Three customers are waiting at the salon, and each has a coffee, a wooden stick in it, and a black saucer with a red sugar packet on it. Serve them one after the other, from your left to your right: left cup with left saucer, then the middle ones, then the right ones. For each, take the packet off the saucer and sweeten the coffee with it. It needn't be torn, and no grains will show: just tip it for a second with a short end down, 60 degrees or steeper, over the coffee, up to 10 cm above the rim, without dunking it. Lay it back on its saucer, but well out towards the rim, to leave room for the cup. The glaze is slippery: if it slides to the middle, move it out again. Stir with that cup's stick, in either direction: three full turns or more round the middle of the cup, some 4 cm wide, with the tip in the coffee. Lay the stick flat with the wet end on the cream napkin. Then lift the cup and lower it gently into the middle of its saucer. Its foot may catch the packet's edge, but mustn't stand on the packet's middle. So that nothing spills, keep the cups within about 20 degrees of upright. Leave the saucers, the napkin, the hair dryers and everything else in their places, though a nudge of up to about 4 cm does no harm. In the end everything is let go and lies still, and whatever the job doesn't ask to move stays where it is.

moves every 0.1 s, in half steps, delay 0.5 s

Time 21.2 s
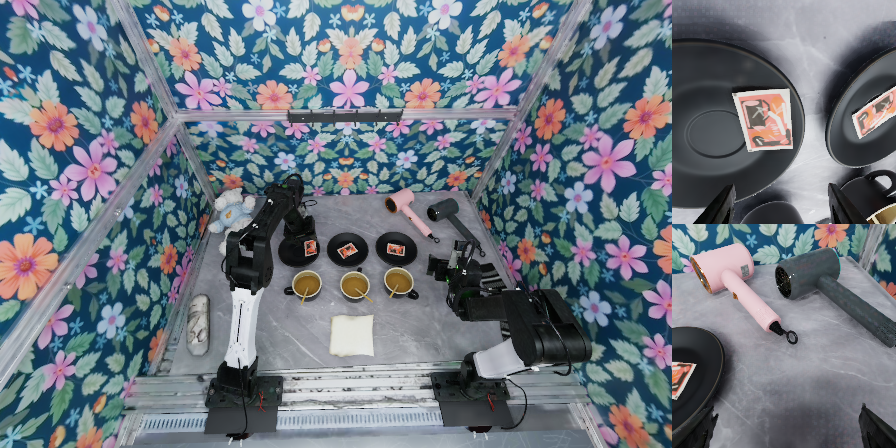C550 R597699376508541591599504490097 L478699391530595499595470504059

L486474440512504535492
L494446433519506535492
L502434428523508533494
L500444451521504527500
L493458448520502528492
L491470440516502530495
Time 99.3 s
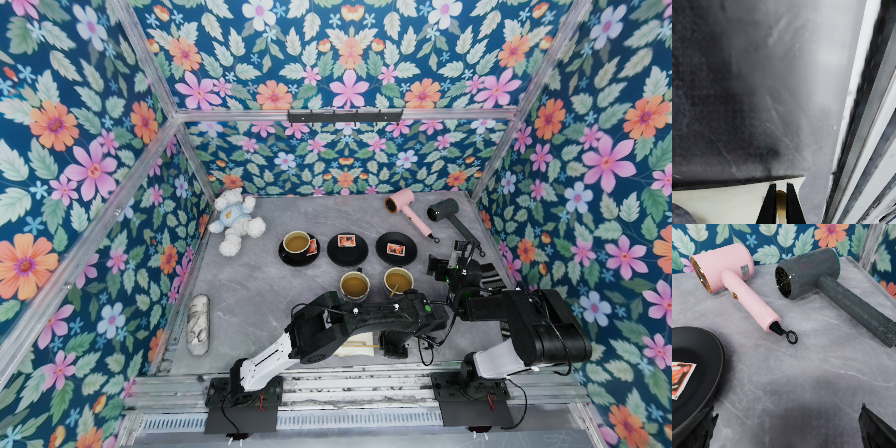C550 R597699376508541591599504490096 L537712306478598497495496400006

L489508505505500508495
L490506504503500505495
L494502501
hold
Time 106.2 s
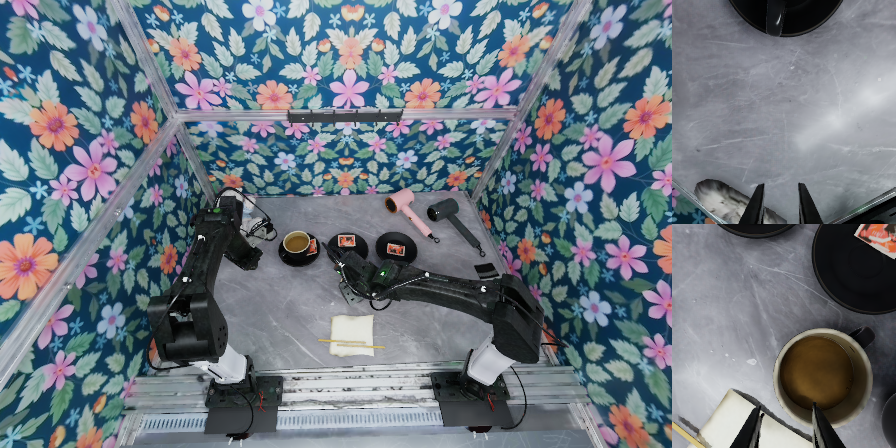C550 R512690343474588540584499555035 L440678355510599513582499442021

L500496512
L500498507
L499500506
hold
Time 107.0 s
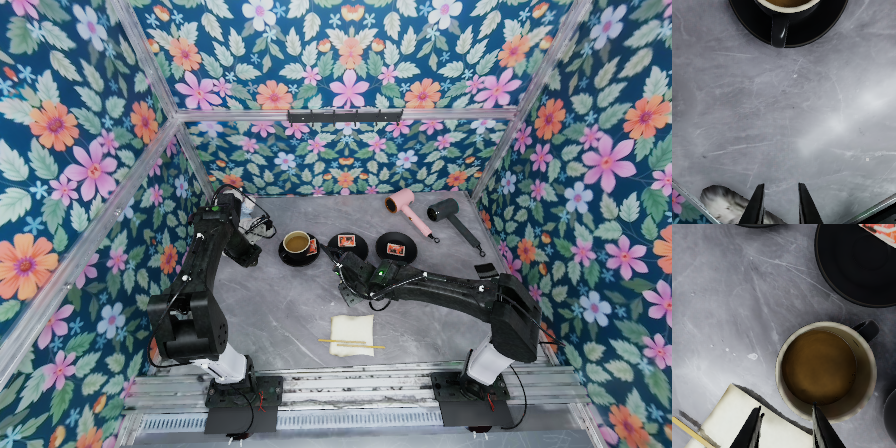C550 R513691342476589538584499554035 L440677357512598515581500441021

R495500496500482500500
R492500491500468500500
R496500490501456502500
R503500493501454502500
R506496499505460504500
R506488506507466507500
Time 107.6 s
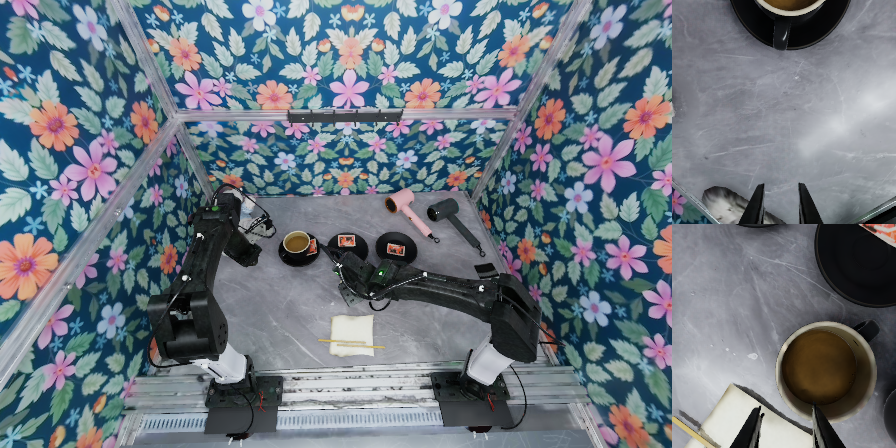C550 R512691342476589538584499555035 L439677358512598516581500441021

R495492510509476511500
R488504515510484513500
R488528515508490509500
R491544513506494506500
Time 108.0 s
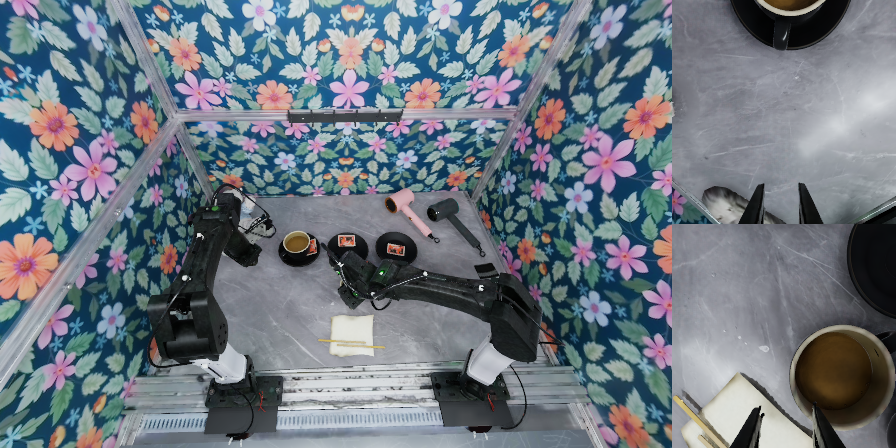C550 R511692340471590531572500569035 L439677358512598516581500441021

R496552512
R499552513500498500500
R502534511
R502526511
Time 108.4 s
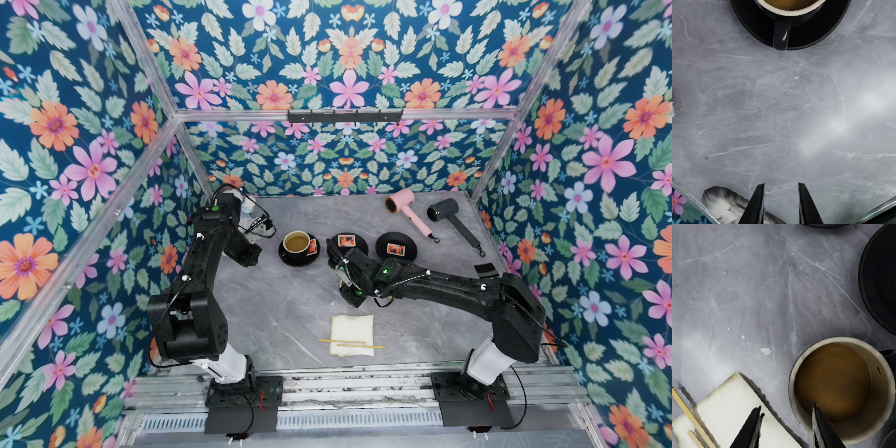C550 R510693341465589530565500576035 L439677358512598516581500441021

R504524507
R508530505502498499500
R509534504
R509532504500498496500
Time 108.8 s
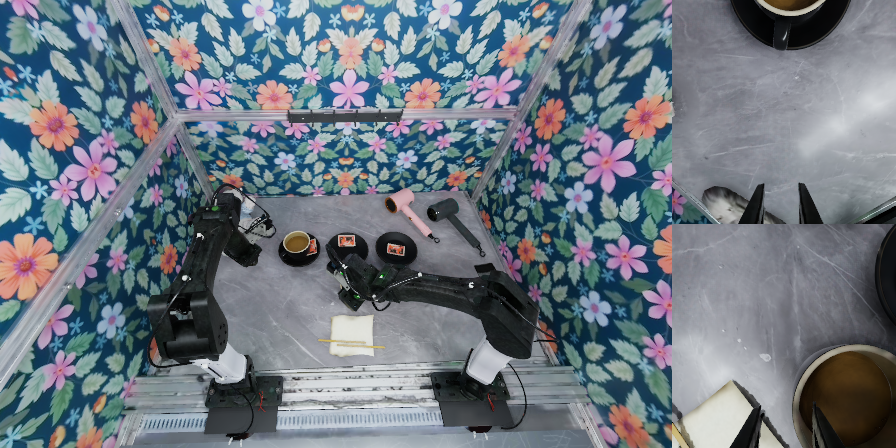C550 R509700342464589529564500577035 L439677358512598516581500441021

R509530504
R511528503
R511524503
R511518503
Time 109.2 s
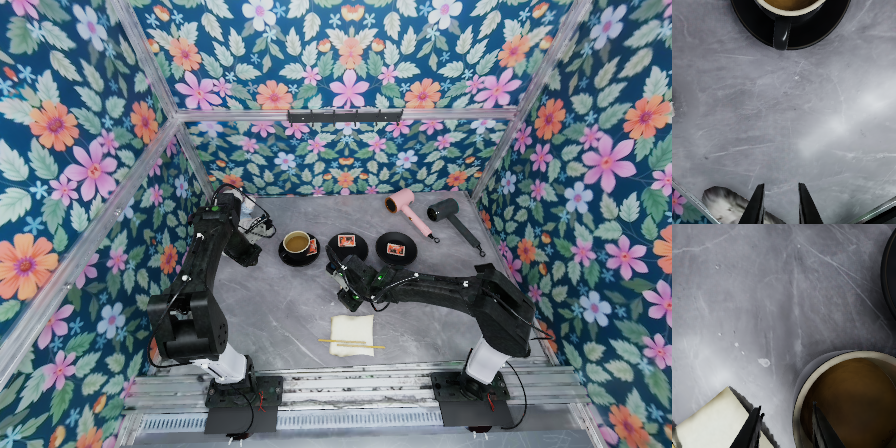C550 R509702342464588529563500577035 L439677358512598516581500441021

R509514504
R509514504
R511514503
R511514503
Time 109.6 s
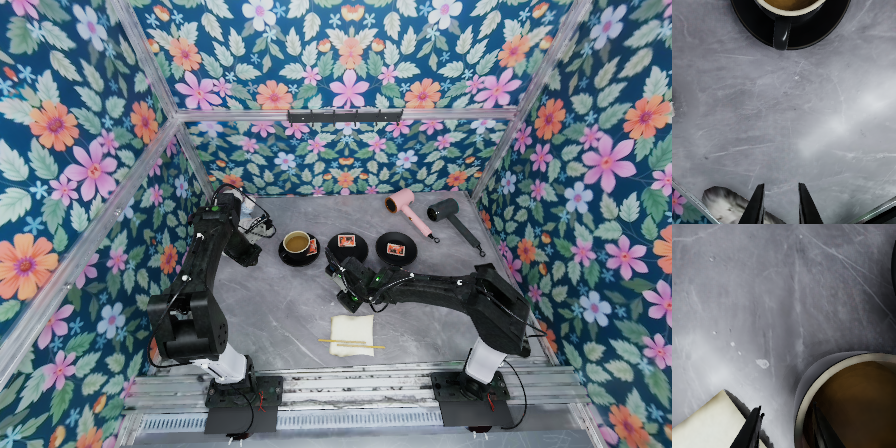C550 R509705342465589529563500577035 L439677358512598516581500441021

R511512503
R505506504
hold
hold
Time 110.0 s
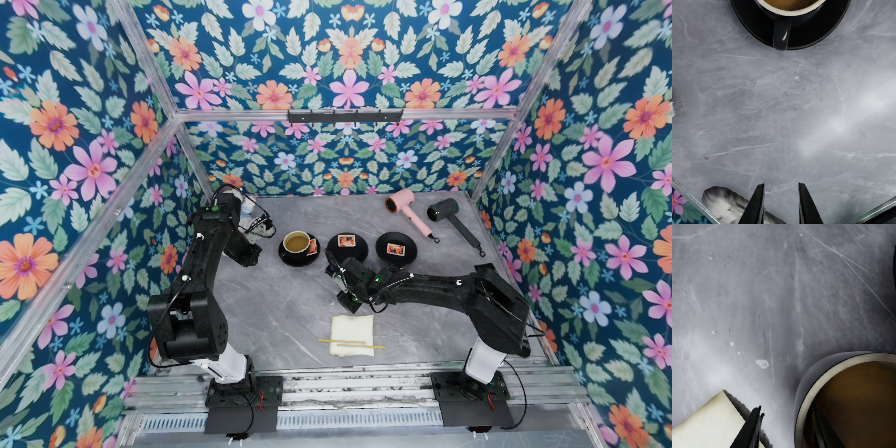C550 R509705342464589529563500578035 L439677358512598516581500441021

hold
hold
hold
R502500499497500499465
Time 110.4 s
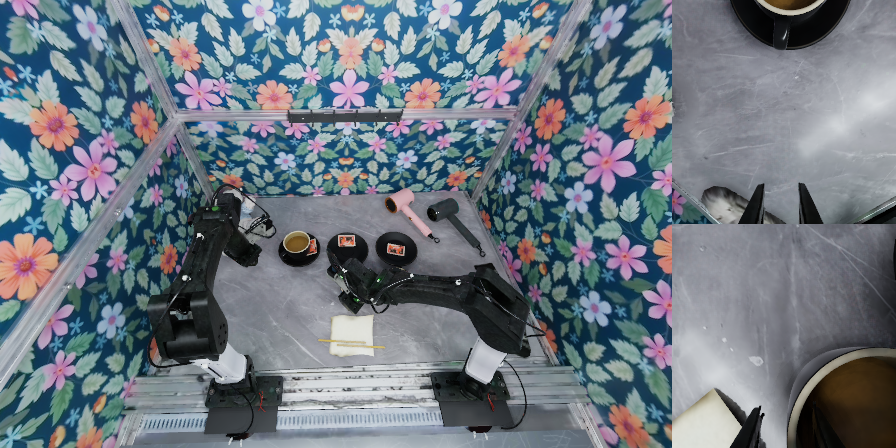C550 R510706342465589529563499578035 L439677358512598516581500441021

R502500499497500499465
R501502497497500499487
R502502496499502498490
R502502496499502498490
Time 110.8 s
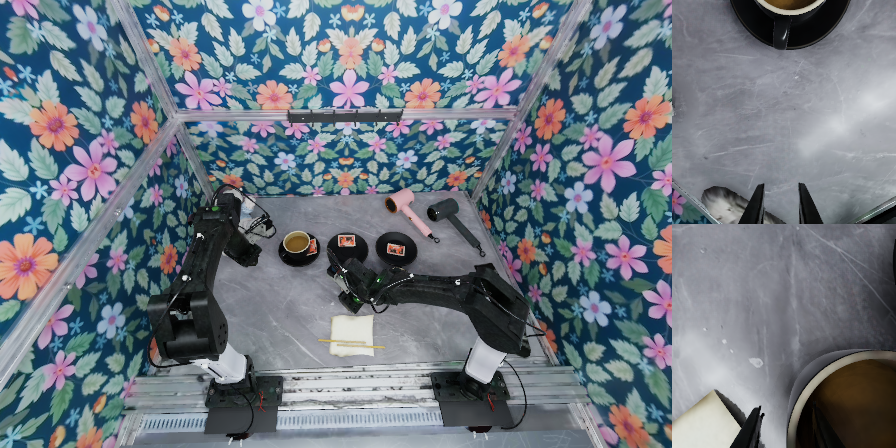C550 R510706343465589529563499578035 L439677358512598516581500441021

R503502498499500498490
R510506494497500495490
R516510488494500490490
R515484490495502492490
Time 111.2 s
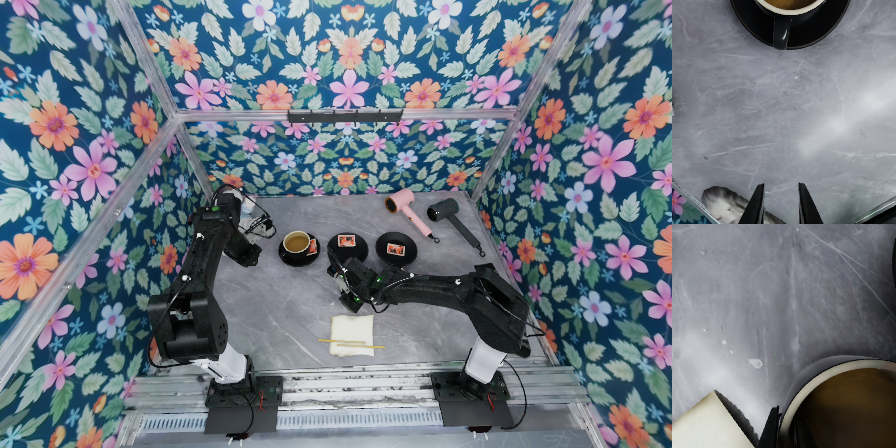C550 R510706343464589529563500578011 L439677358512598516581500441021

R515460493495504492490
R513442499496510493490
R510426508499516498490
R492406547508528505490
R477388585514538510490
R472394614519544512490
R480416623519546507490
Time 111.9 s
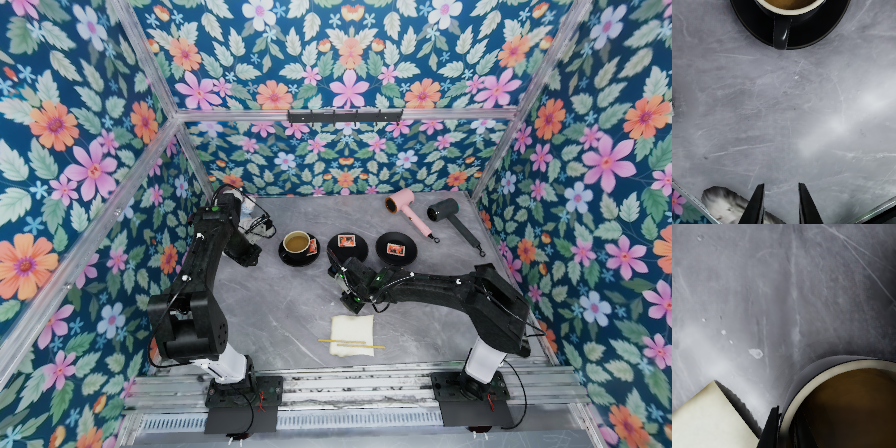C550 R512706341469592525563500578011 L439677358512598516581500441021

R495444605515540502490
R498456598512540500490
R494452600514540500490
R490446601515536502490
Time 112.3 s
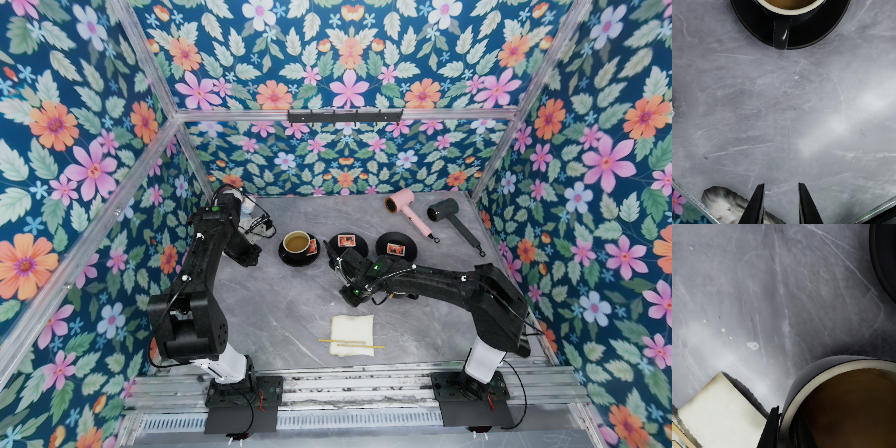C550 R511698345474593524571502570011 L439677358512598516581500441021

R489446606518538503490
R493450606518538503490
R497456594517534501490
R494462593518534503490
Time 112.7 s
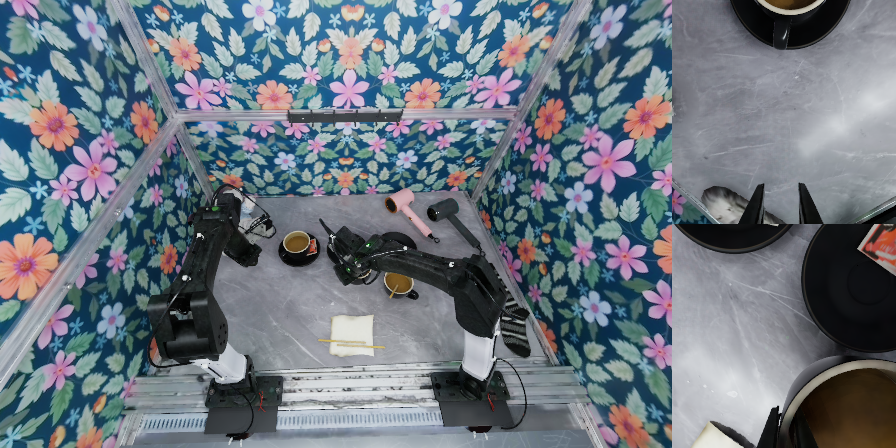C550 R509695360481594529585501553011 L439677358512598516581500441021

R493464591521532503490
R490462586522528505490
R491470576523524507490
R494472565522522505490
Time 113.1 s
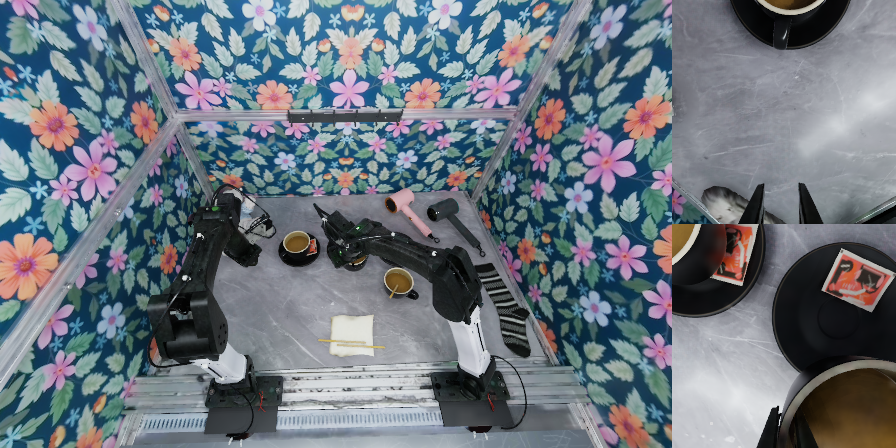C550 R506694372485593533591501540011 L439677358512598516581500441021

R494472558522518505490
R495470548522514505490
R500468538521510503490
R501464535521510503490
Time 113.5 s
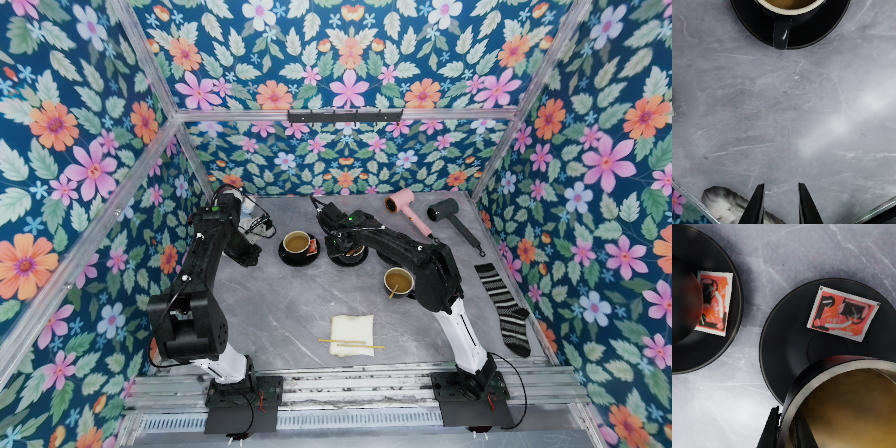C550 R504696383488593536596501529011 L439677358512598516581500441021

R502470534520508502490
R505476530519508500490
R506482529519506500490
R508484528518506498490
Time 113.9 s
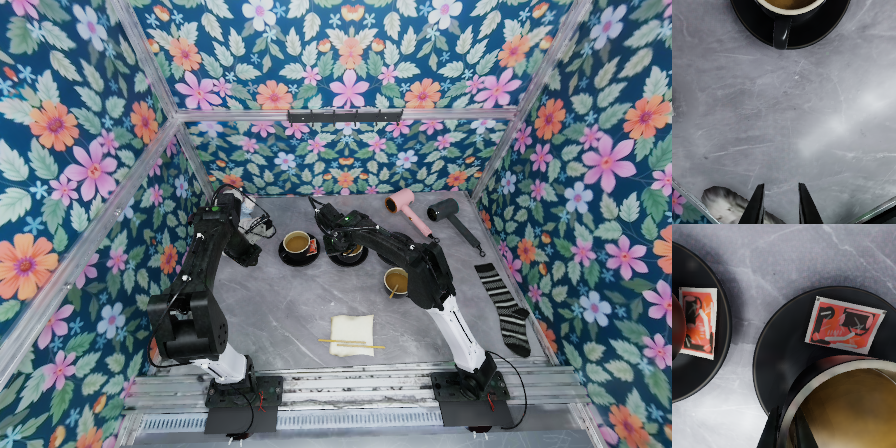C550 R503701386491593536597501523011 L439677358512598516581500441021

R505476527519506500490
R504468528519506500490
R505466527517506501490
R504466526516506499490
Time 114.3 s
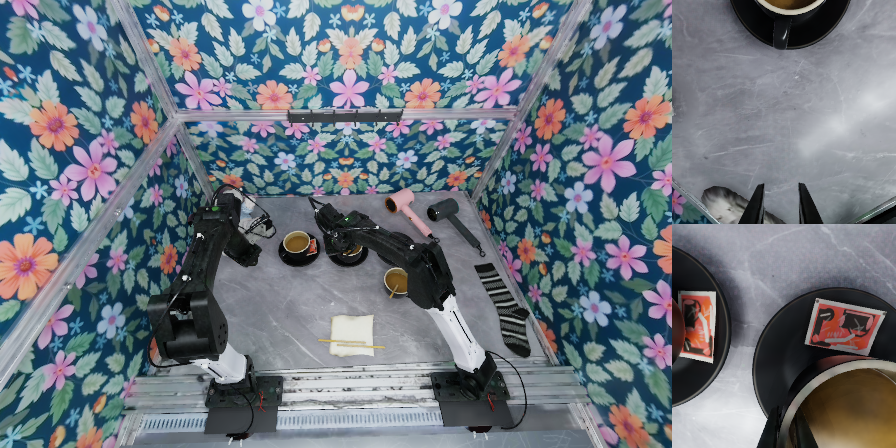C550 R503701386491593537598501522011 L439677358512598516581500441021

R504466526516506499490
R504466526517506501490
R503466524514504500490
R501468521514504503490
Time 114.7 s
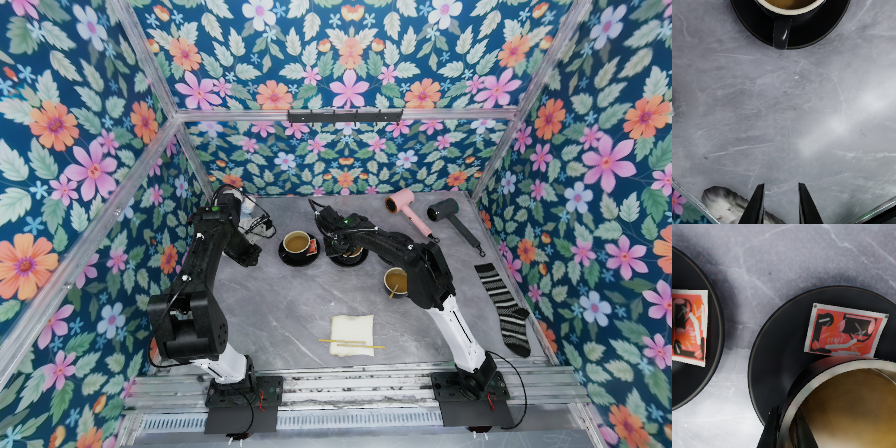C550 R503703387491592538598500522011 L439677358512598516581500441021

R499470517511502503490
R496472512509502504490
R497476507505500504490
R496476505503500505490
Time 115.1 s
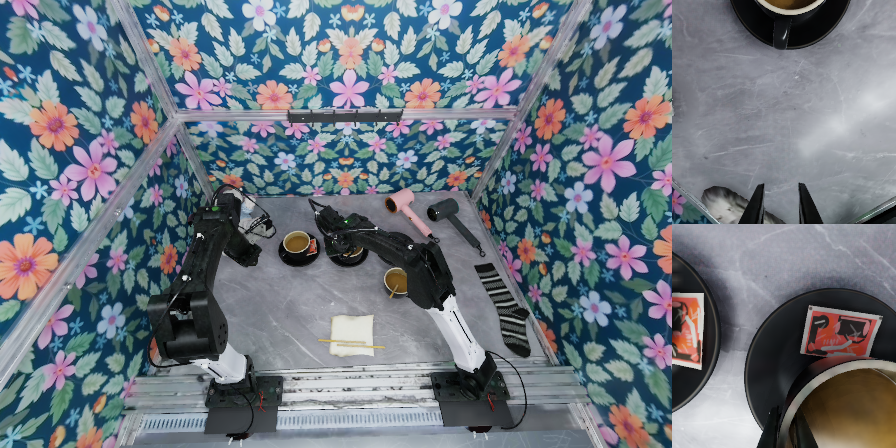C550 R504703387493592539598499521011 L439677358512598516581500441021

R495478503
R495478503
R494480501
R496482500
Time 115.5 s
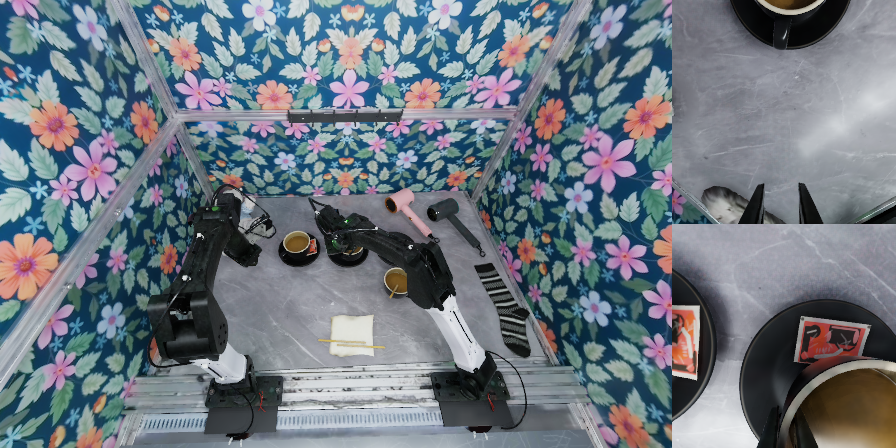C550 R505702389494590543598497519011 L439677358512598516581500441021

R497486499
R497494499
hold
R500506496
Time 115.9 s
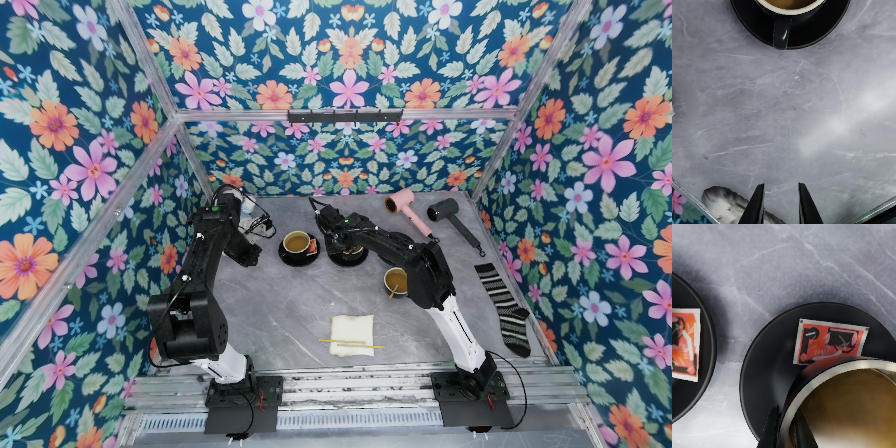C550 R504702390494590543598497519011 L439677358512598516581500441021

R500508496
R500508496
R500508496
R500506496
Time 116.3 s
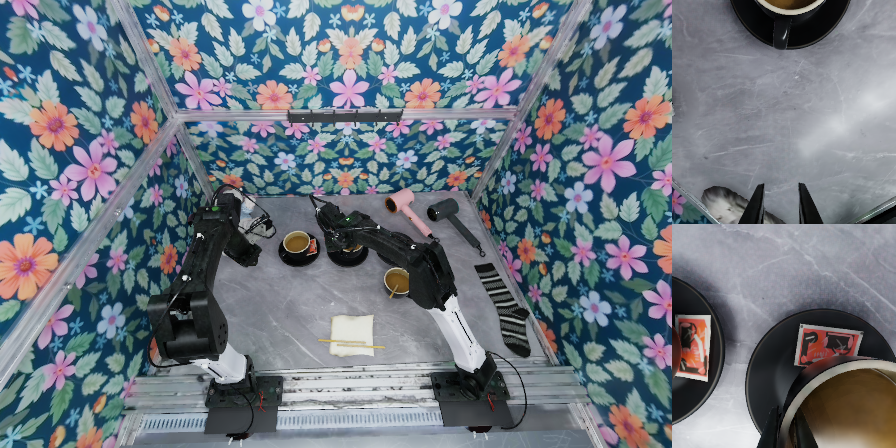C550 R504699390493589545598499519011 L439677358512598516581500441021

R500506496
R501506497
R500512500
R498518504500500500490
R498526504
R496534505
R498542504
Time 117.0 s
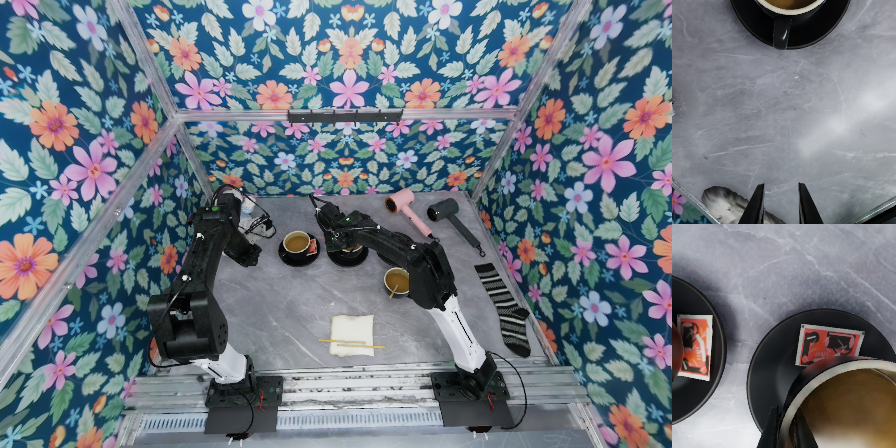C550 R504699390492589544598499519011 L439677358512598516581500441021

R499546503
R501550502
R503554501
R503548501
R502538503
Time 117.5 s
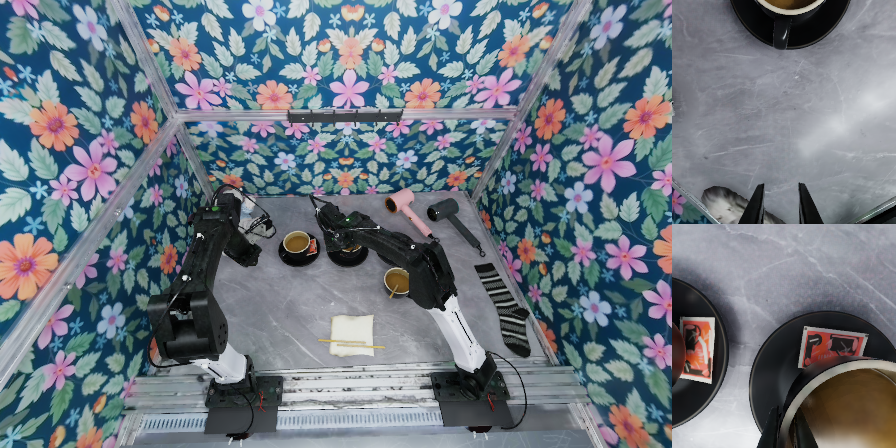C550 R503699390491589545598500519011 L439677358512598516581500441021

R500530504
R501530502
R508536495493500493526
R513538487491500489526
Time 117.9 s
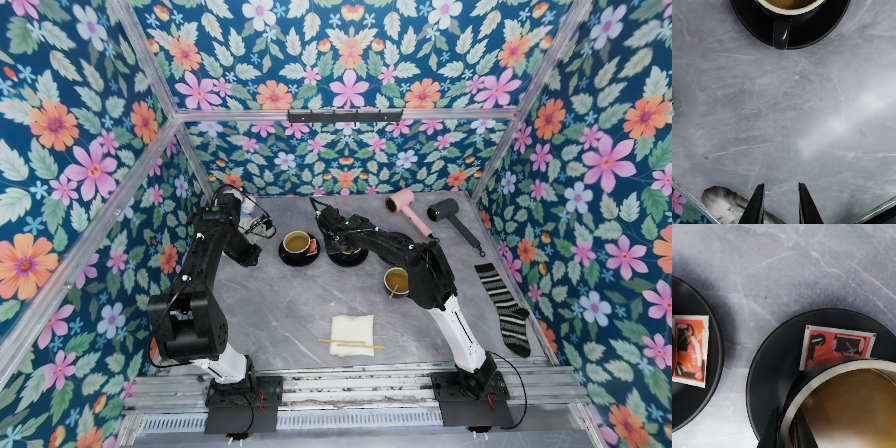C550 R503703390491589545598500519011 L439677358512598516581500441021

R512514485491500489520
R508490483491498489500
R506468475489494490500
R506458468489488490500
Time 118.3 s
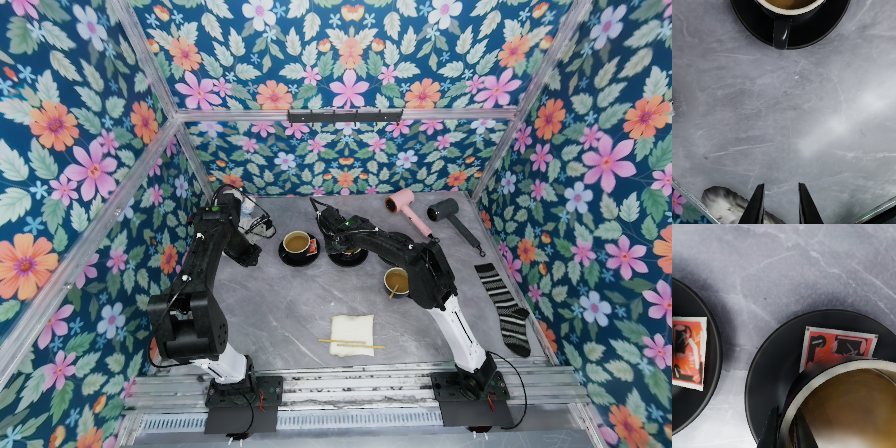C550 R503703391491588546598501519014 L439677358512598516581500441021

R517474463483476487505
R524484464479466485505
R544490468473456486509
R567496475470450486507
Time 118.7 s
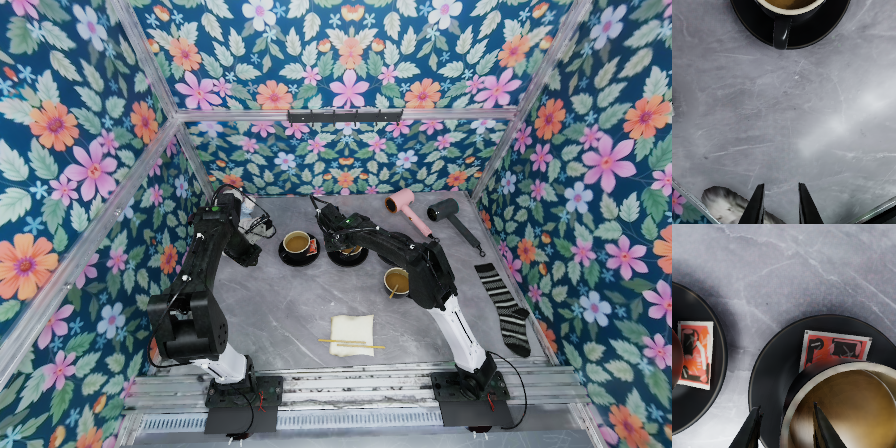C550 R503699392490588547598501519036 L439677358512598516581500441021

R589504477466446483508
R596510476466442483505
R561522466470454486500
R554528462470450486500
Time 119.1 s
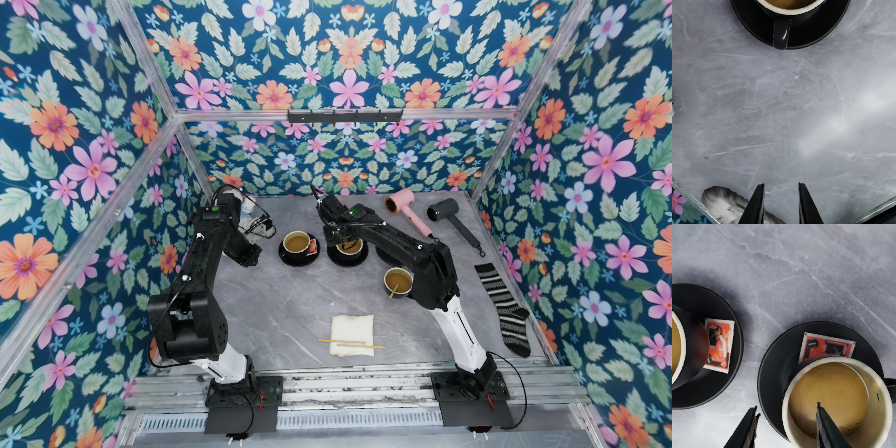C550 R503689390487588545596500528042 L439677358512598516581500441021

R559530463470448486500
R543528464472456489500
R557526471472456489508
R570528475471452487508
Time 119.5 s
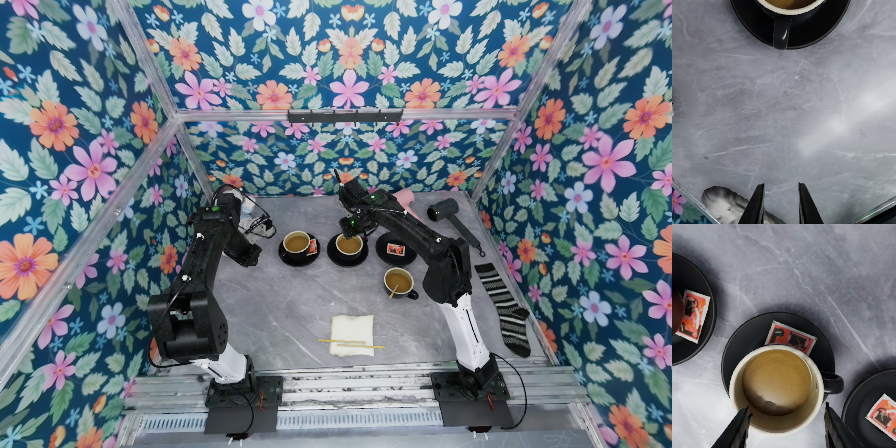C550 R518684393484592535589498546051 L439677358512598516581500441021

R578536475469446484508
R586550475467442481500
R583572474463440478500
R580590474462438477500
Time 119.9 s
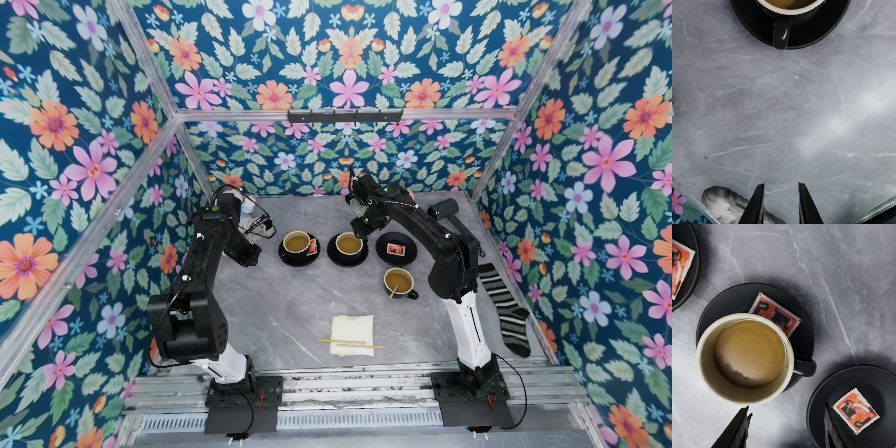C550 R526684393484595526579497562053 L439677358512598516581500441021

R574600475461440475500
R567598475463444478500
R546584476468456482500
R539582471469462484500
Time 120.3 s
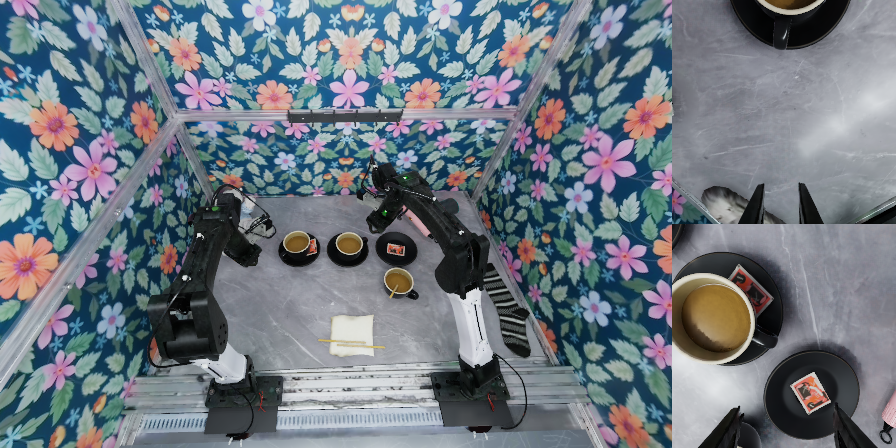C550 R540679396485596522564493576062 L439677358512598516581500441021

R532582468470468486500
R528584469470474486500
R528588469468478487500
R524588466468482490500
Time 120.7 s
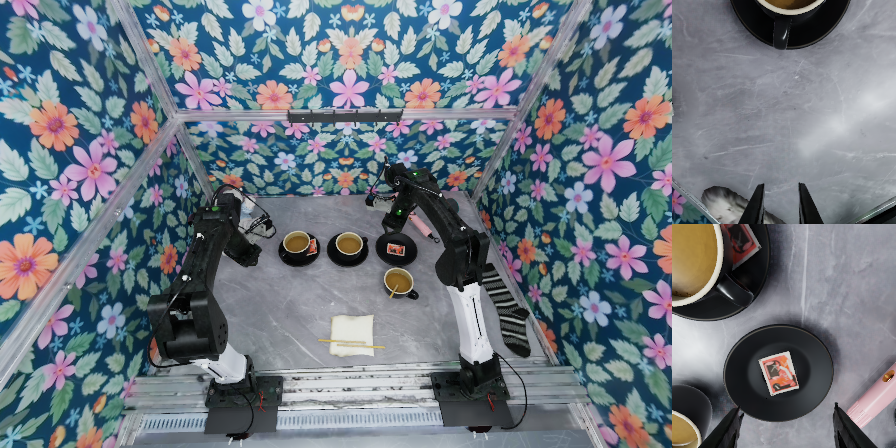C550 R552685399491599514544492590062 L439677358512598516581500441021

R520590464468486490500
R514590463466488491500
R512586462469490491500
R510584463469490491500
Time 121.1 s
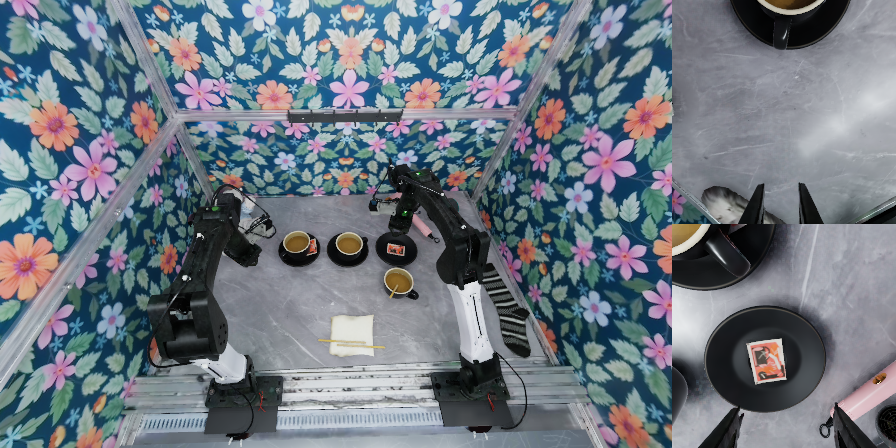C550 R556687399494599512531490595062 L439677358512598516581500441021

R510582463470492493500
R508572464471494495500
R506572464471496495500
R506566464471496495500
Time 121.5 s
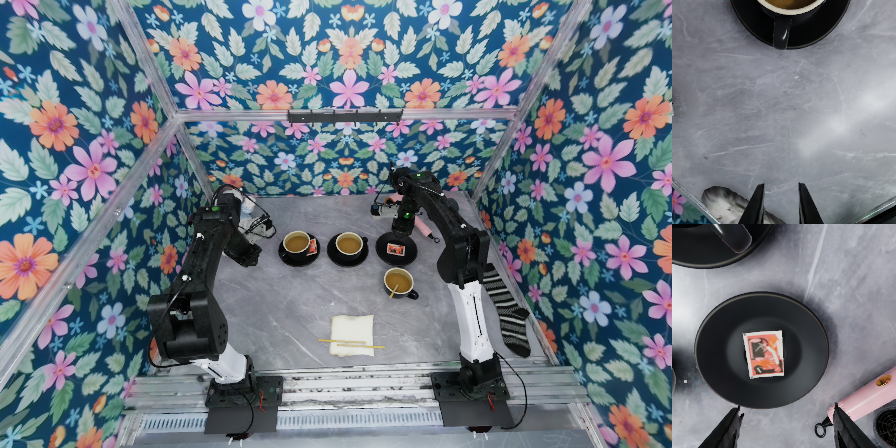C550 R559691399497600510525491596062 L439677358512598516581500441021

R506566464471496495500
R504566462470496497500
R504566465470498497500
R502560466473498498500
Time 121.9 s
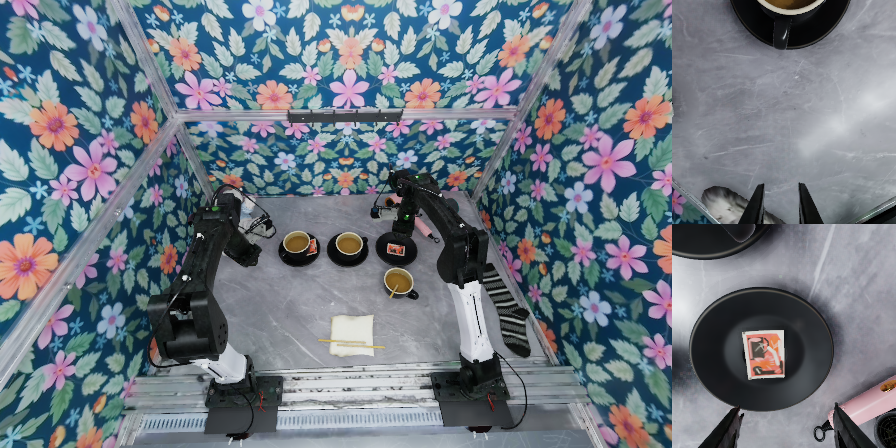C550 R559693399499600508522492597062 L439677358512598516581500441021

R500544469478500499500
R498520478487500501500
R498498489
R498494497
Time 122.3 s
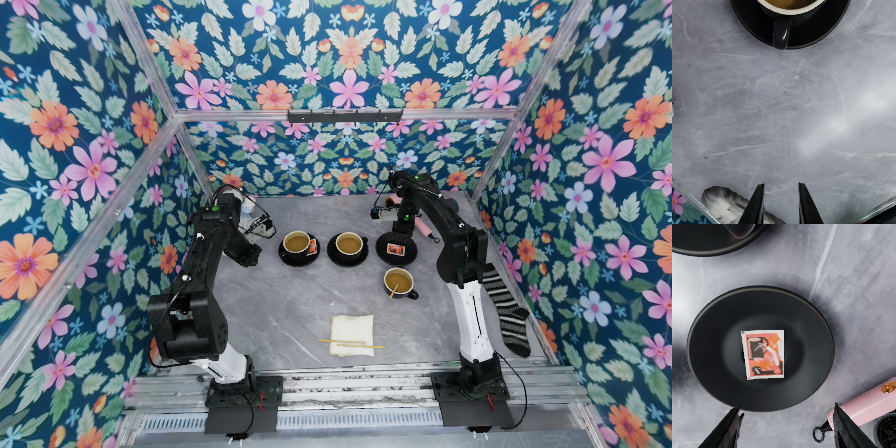C550 R560695399499600507521493598062 L439677358512598516581500441021

R497494499
R499494503
R499494503
R499494503
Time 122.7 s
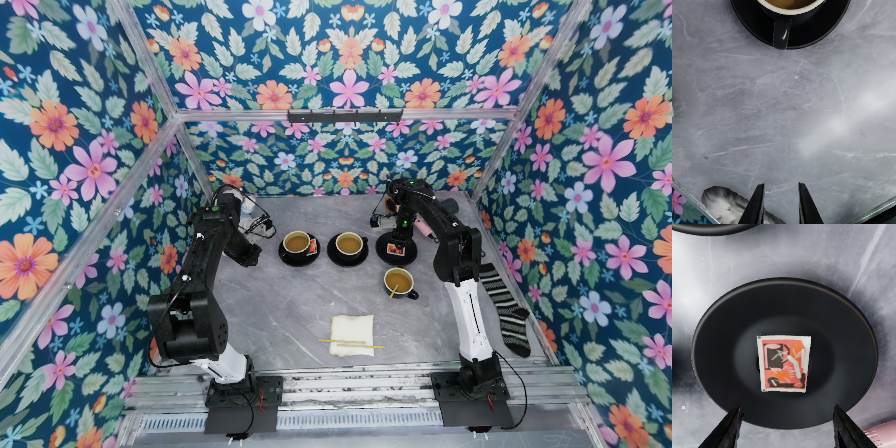C550 R560702395501600496521503598062 L439677358512598516581500441021

R499494503
R500494504
R500494504
R499496503
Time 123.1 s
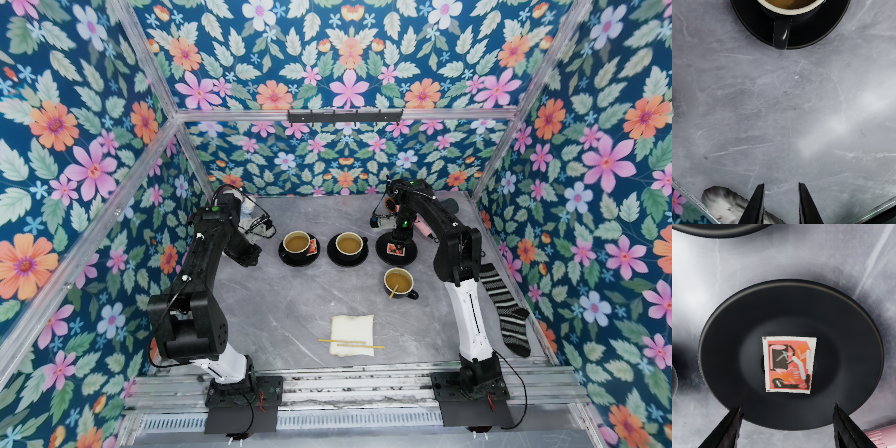C550 R560702394500600495521505598062 L439677358512598516581500441021

R499496503
R499496503
R499496503
R499496503
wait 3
R499516510506500501500
R497536521511502503500
R499550513507502500500
R501544509506502501500
R503528508507502500500
R503522505506502501500
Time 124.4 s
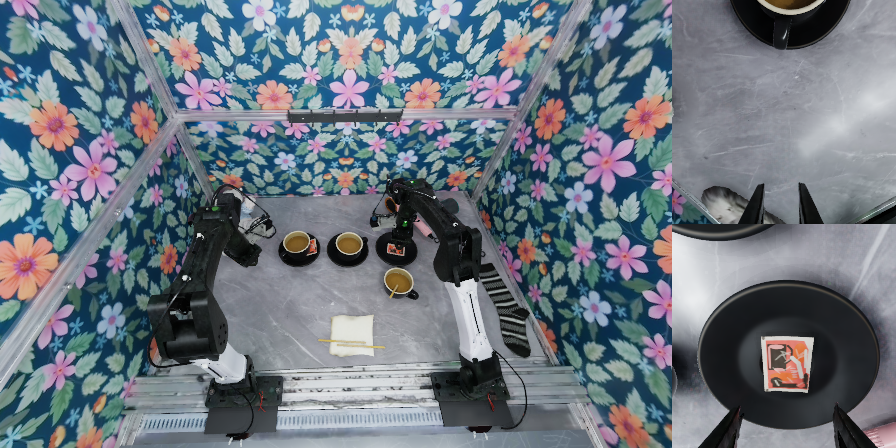C550 R560702395500600496521504598062 L439677358512598516581500441021

R502512503506502501500
R501504506507502500500
R501504506507502500500
R500506504
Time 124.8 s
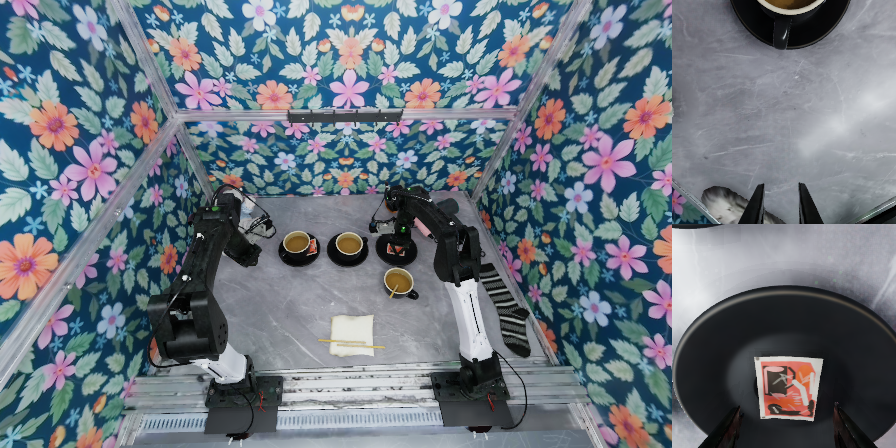C550 R560710394500600495521505598062 L439677358512598516581500441021

R501510502
R502516499502502499500
R503518498
R503518498
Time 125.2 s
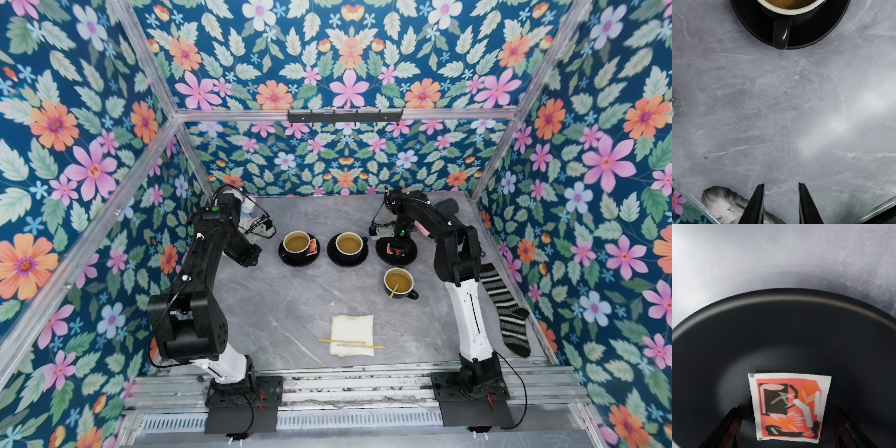C550 R560714394500600495521505598062 L439677358512598516581500441021

R503518498
R503518498
R503516498
R503516498
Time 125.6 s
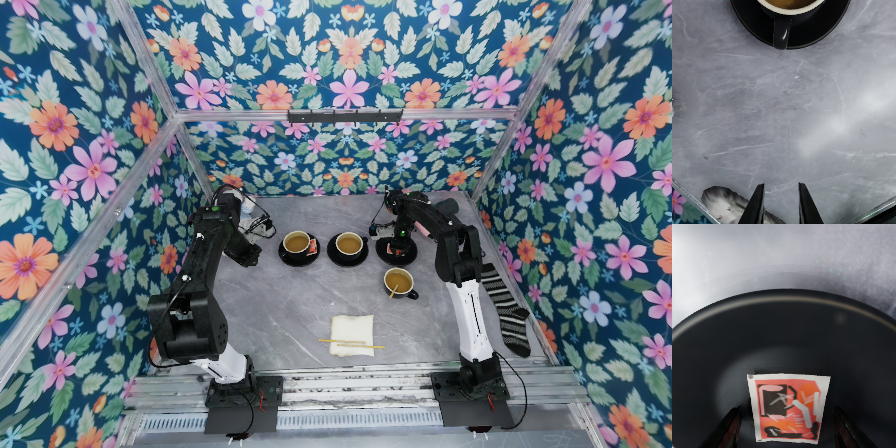C550 R560714394500600496521504598062 L439677358512598516581500441021

R503516498
R503516498
R503516498
R502516496497500499495
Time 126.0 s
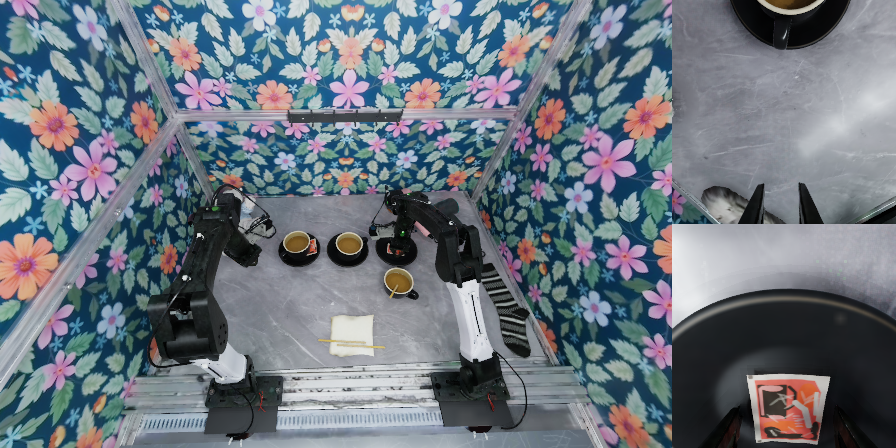C550 R560714394500600497521503598062 L439677358512598516581500441021

R502516496497500499495
R502516496497500499492
R503516493496500498492
R503516493496500498492
R504516495496500498492
R504516495496500498492
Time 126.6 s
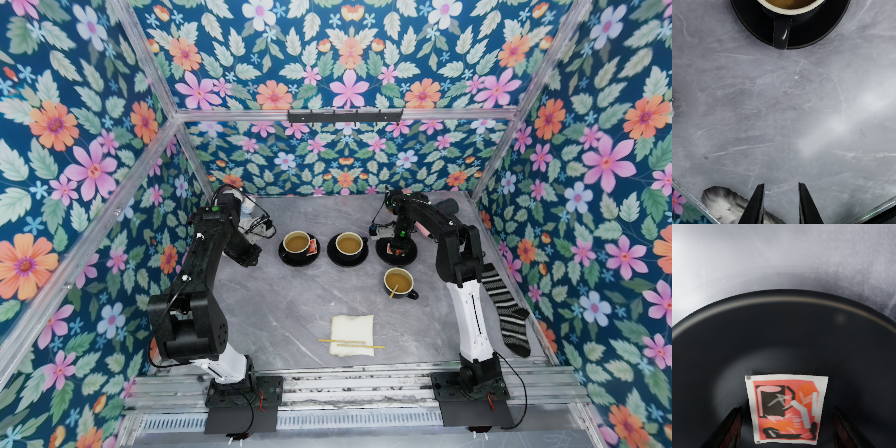C550 R560714394500600497521503598059 L439677358512598516581500441021

R504514495496500498492
R502514496496500498492
R503514498498500497495
R503514498498500497495
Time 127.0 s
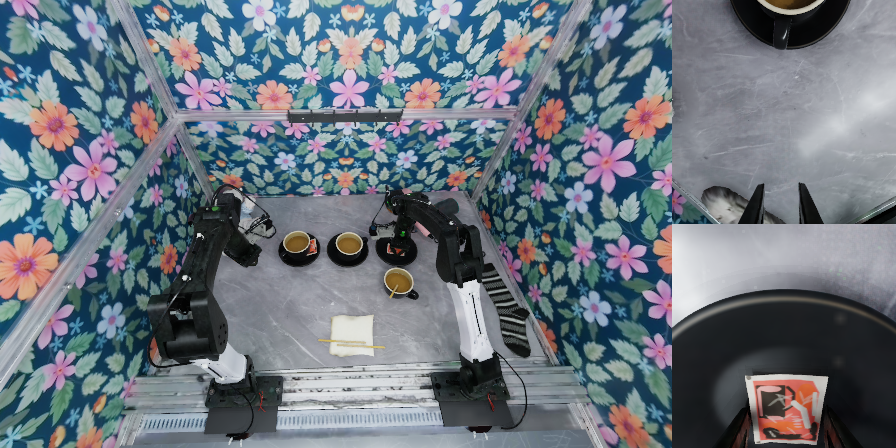C550 R560714394499600497521503598048 L439677358512598516581500441021

R505514490493500497506
R509514480490500495500
R508494483490500495500
R507472484490500495500
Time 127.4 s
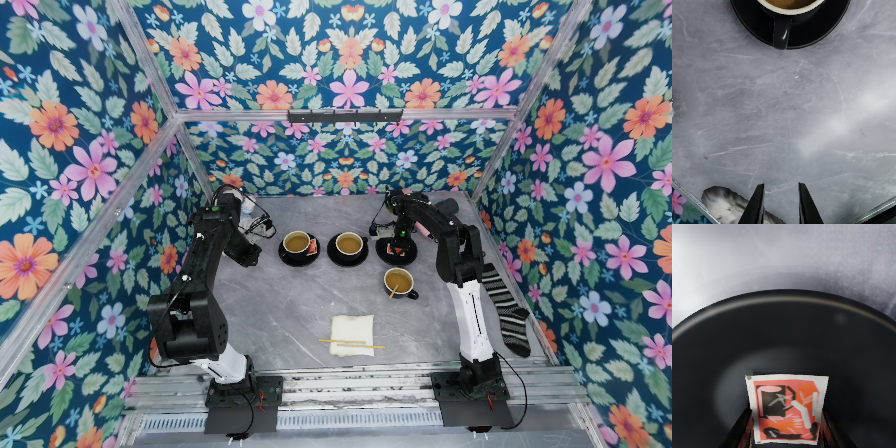C550 R560714394499600497521503598045 L439677358512598516581500441021

R505452492493500497500
R501434506502500499500
R499444506
R502464499
R504480491
R503482493
